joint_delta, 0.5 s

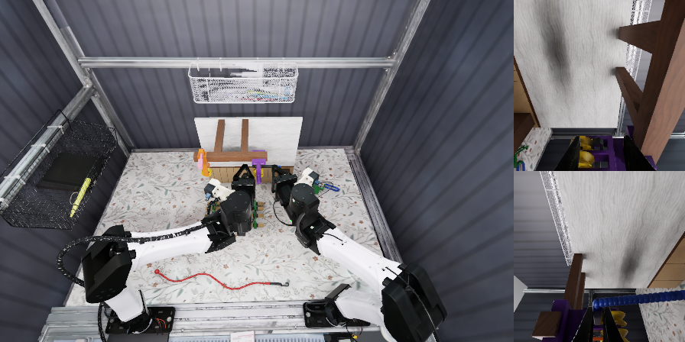R joints 33 68 39 29 14 90, 363 -122 304, 95 31 -1, -1 0 -100, 8. L joints -60 98 66 32 -58 -90, 350 -28 308, 100 -5 0, 0 0 100, 36. Camera -131 -53 891, 64 -2 -77, -2 -100 0

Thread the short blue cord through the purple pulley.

R533535520524541492492 L500500500500500500499
